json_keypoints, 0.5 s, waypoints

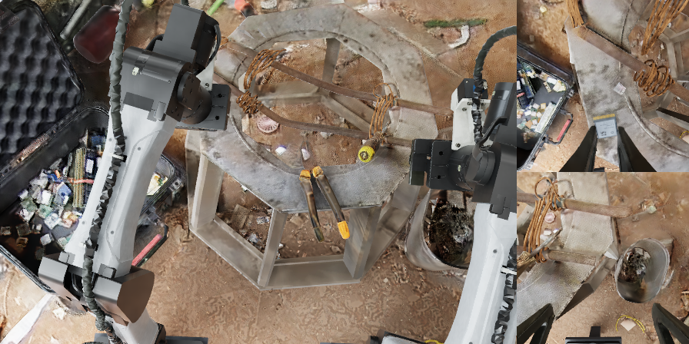R 276 -256 410, 48 0 -88, -2 -100 -1, 93. L 350 102 395, 35 -14 -93, -12 -99 10, 21. Camera -45 7 1096, 39 2 -92, 4 -100 0
{"right": {"points": [218.8, -256.8, 515.6, 277.0, -199.9, 410.9, 275.0, -313.0, 409.4]}, "left": {"points": [308.3, 118.7, 506.5, 347.4, 81.8, 397.3, 352.2, 122.5, 393.0]}}

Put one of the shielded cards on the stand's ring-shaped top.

{"right": {"points": [218.8, -256.8, 515.6, 276.9, -199.8, 410.9, 275.0, -313.0, 409.4]}, "left": {"points": [319.4, 96.6, 491.2, 352.8, 65.0, 378.7, 353.1, 102.9, 374.6]}}
